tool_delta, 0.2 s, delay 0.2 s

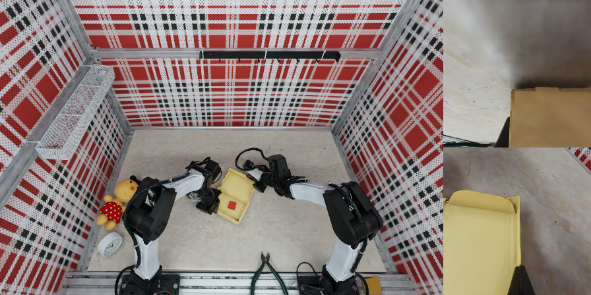R 121 837 499, -61 63 49, 49 -19 85, 1. L -29 882 362, 28 94 -17, 49 1 87, 2. Camera 911, 0 78 62, 100 0 0

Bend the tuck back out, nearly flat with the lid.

R500499508500498501499 L500500500500500501498
